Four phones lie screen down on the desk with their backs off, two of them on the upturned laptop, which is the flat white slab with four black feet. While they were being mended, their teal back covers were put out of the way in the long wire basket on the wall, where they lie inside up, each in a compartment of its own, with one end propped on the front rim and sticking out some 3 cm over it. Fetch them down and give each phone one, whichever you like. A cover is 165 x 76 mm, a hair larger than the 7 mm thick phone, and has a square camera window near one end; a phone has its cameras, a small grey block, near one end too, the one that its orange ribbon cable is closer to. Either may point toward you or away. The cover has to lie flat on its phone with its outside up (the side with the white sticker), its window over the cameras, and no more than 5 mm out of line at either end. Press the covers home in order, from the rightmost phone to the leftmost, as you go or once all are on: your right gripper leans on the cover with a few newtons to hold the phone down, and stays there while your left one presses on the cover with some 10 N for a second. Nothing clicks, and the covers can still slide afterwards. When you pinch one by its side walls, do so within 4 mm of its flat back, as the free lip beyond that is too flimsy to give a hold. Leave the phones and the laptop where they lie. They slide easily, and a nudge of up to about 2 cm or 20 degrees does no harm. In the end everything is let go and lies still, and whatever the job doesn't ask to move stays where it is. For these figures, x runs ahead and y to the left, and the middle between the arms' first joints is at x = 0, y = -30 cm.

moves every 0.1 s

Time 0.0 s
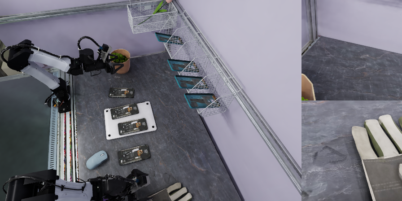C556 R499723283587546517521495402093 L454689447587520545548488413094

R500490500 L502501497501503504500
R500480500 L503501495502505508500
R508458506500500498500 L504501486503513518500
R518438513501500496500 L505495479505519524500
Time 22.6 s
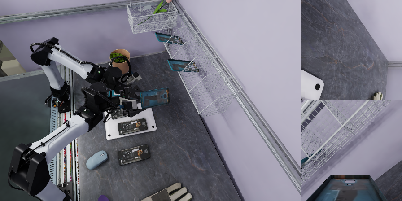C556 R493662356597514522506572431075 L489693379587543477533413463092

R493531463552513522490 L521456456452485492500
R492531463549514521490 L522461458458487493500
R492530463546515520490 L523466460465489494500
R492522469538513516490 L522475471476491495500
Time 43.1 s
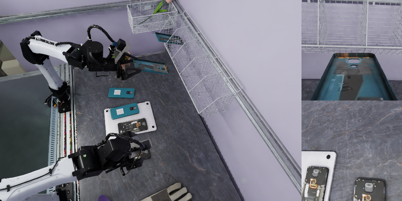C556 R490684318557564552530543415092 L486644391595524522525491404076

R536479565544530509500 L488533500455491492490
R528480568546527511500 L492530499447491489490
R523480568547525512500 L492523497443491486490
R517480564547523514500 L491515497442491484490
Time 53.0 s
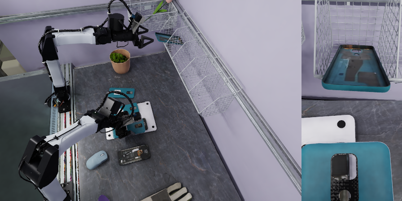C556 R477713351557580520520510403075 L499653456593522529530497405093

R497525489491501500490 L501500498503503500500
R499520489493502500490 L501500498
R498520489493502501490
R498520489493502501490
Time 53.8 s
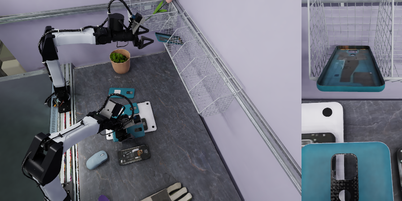C556 R476719348557581513520502402075 L500652455594521526527500404093

hold
hold
L500503501
L500503501
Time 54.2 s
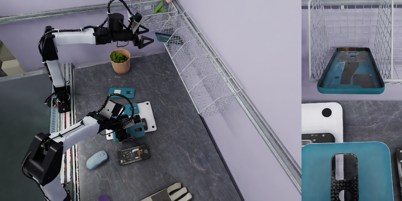C556 R476719348557581513520502402075 L500652455594520527527500404093

L500503500
L500504500
L500504501
L500503500
hold
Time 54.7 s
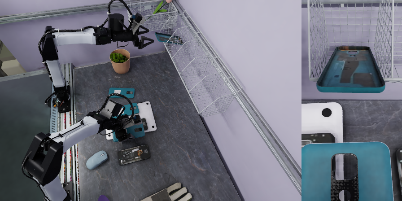C556 R476719348557581513519502402075 L500652455594521526527500404093

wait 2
R501501503 L503502502
R502502507 L507504503
R504506518 L517508507
R507509528 L524507510499501499500
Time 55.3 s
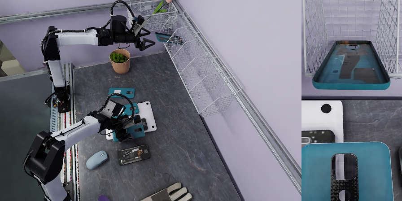C556 R476722350556582512520501402075 L503658456594524526527500404093

R510509535 L527501510500502497500
R511507535503500498490 L525493509500502495500
R511506529503500498490 L517486507501501495500
R510506524503500498490 L512482506501500494500
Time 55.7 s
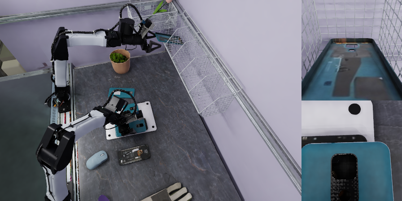C556 R478727358555583512521501402075 L510662458594525524525499403093

R509505517503500498490 L506481505501500495500
R508503513503500498490 L503482504501500495500
R507501511503500498490 L502484503501500496500
R507499510504500497490 L501485503501500496500
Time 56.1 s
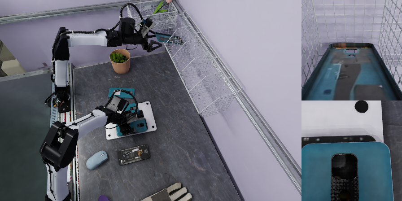C556 R479729360555583512521501402075 L511661458594524524525499403093

R506498510503500498490 L501485503501499497500
R506498509503500498490 L501486504501499497500
R505499507 L501488503500499497500
R505498507 L500493503
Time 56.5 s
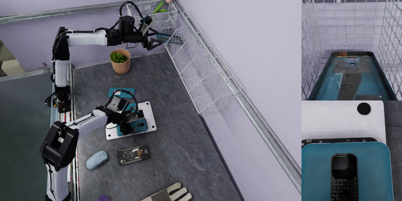C556 R479729360555582513521501402075 L512658459595521524525499403093

R505498507 L500498502
R504498506
R504497505
R503497504
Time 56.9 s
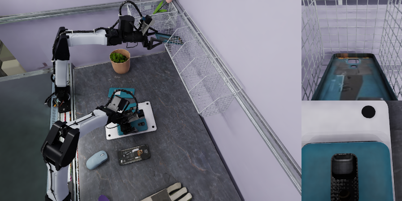C556 R479730361556582514521502402075 L512657459595520525525499403093

R502497502
R501498501
hold
hold
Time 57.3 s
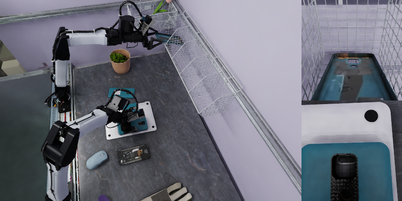C556 R480729362556581515521503402075 L512657459595520525525499403093

R500500499500501500518 L500501500500500500469
R500500499500501500518 L500501500500500500469
R500500499500500500513 L500501500500500500484
L500501500500500500487
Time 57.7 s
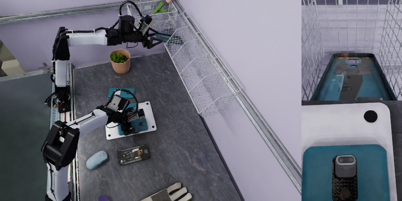C556 R480729362557581514521503402092 L512657459595520525525499403076

L500501500501500501486
L500501500501500500486
R500499499 L499500500
R500497499 L499499499
R499485499 L491493497
R499472499 L484486495
R501458501503502500500 L465476490
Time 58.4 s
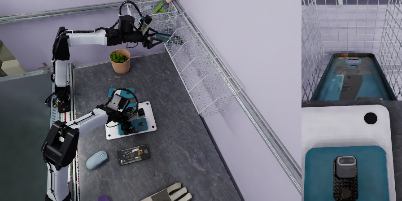C556 R480727363556581514520503402092 L511657459595520525525499403076

R502448501507503500500 L446466486
R505450503516508500500 L425459481500500501490
R507455504524512501500 L416456477
R509465507530514503500 L417465473499501500490
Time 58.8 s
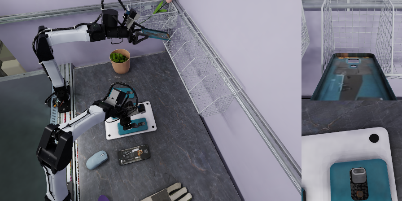C556 R481716365558579519515513402092 L493648456594521526527499404076

R512472509534515504500 L422478471497502500490
R512473510537516505500 L447503464487502500490
R511470512540515505500 L469522458476501499490
R511463513542514504500 L496535450464500498490
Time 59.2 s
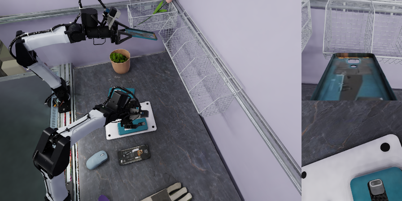C556 R486710366561572534496545411092 L474643444595520523526487404076

R511458513543513504500 L511540445457498497490
R512453512545512504500 L515535443451494494490
R511451511546511504500 L515533445448490493490
R509449507546509504500 L512533446447488493490
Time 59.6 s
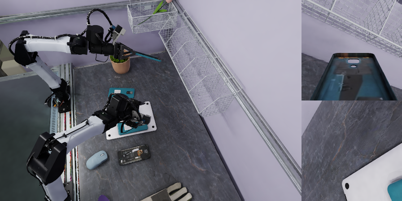C556 R490703368564561548483571432092 L478655425595528513526451417076

R508447506545508504500 L509532447447487493490
R506443504546506504500 L503531446447486493490
R504439503546504504500 L500530443445485493490
R503445509541502503500 L495528446447485494490
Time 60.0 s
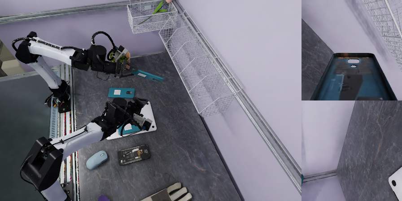C556 R493693368567543561473590467092 L481667404595531506530417454076

R502451515535500502500 L492525450449485495490
R500463520525499501500 L491518465459486496490
R500475522516498500500 L492512476467487496490
R500484517510498500500 L494506492479490497490
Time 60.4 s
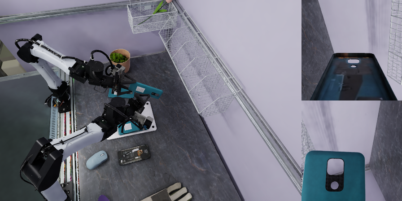C556 R495683372569527567469595493092 L479675386595531502531405498076

R498489513506497499500 L496503500488492497490
R497492508504497499500 L497502505494495498490
R497492507503497498500 L497502503497496499490
R497492507503497498500 L496504502
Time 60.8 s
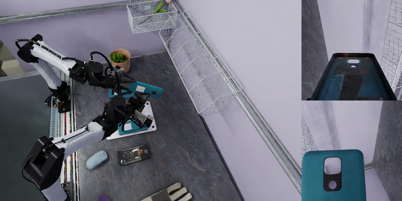C556 R495683373569526568469595495092 L479675387595529504529405507076

R497492506503497498500 L496504502
R497493506502497499500 L496504501
R498495505 L497501500
R498497503 L498498500
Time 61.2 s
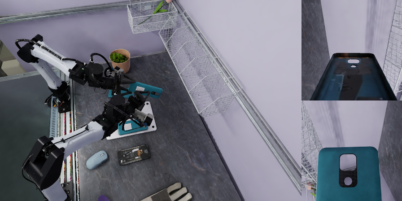C556 R495681374568524570470595496092 L478677387595530506530405507076

L499496500
R499502500 L499497500
R500502500 L499497500
R500502499 L499497500
R500502499 L499497500
R500502499 L499497500
R500502499 L499497500
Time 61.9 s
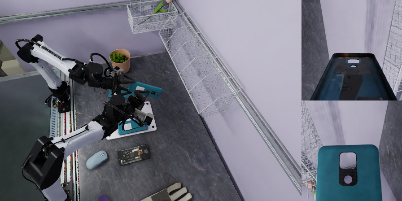C556 R495680375567523570470595497092 L478676387595530506530405507076

R500502499 L499498500
R500502499
R500502499
R500502499
hold
R500503500
R499503500
R499503500 L500501499
R499504500 L500501498
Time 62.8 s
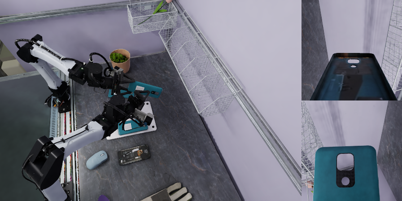C556 R495680375567523570470595497092 L478676387595530505529405508076

R499504500 L498501492500503500490
R499504500 L497501487500504500490
R499504500 L495500479500506500490
R499504500 L494498473500507500490
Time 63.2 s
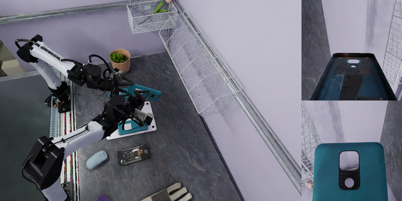C556 R495680375567523570470595496092 L477676384595530503530405506076

R499503500 L495498477500506500490
R499503499 L497498484500505500490
L499498494
L500498498
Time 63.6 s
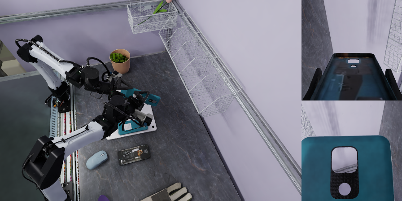C556 R494682374567525570470595495092 L475676378595530497530405505076

L500498498
R501497500 L500498498
R501498500 L500498498
R501498500 L500498498
R501498500 L501498498
R501498500 L501499499
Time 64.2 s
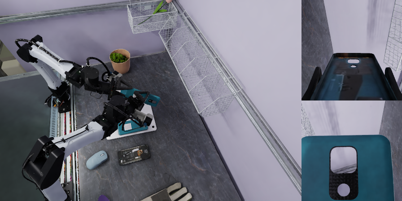C556 R494682374567524570470595496092 L475676377595530496530405505076

R501498500
hold
hold
L501498500
L501498500
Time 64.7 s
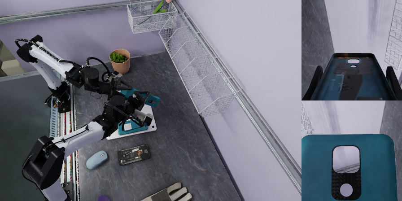C556 R494682374567524570470595496092 L475676377595530496531405504076

L501498500
L501498500
L501498500
hold
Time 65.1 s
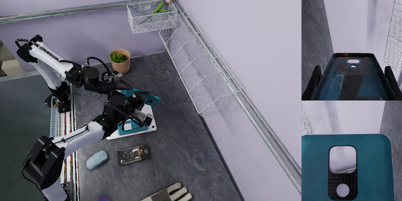C556 R494682374567524570470595496092 L475676377595530496530405504076

hold
hold
hold
hold
R500499500501500500469
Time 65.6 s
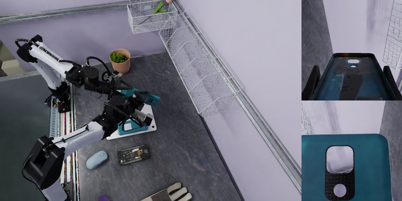C556 R494682374567524570470595496092 L475675377595530496530405505076

R500499500501500500469
R500499500501500500484
R500500500500500500487
R500500500500500500487
R500500500500500500487
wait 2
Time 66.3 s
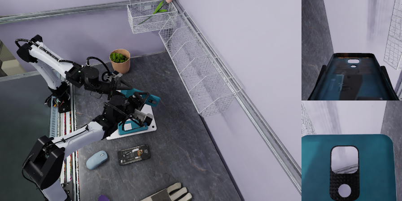C556 R494681374567524570470595496075 L475676377595530496531405504076

L500500501500499499518
L500500501500499499518
L500500501500499499514
hold
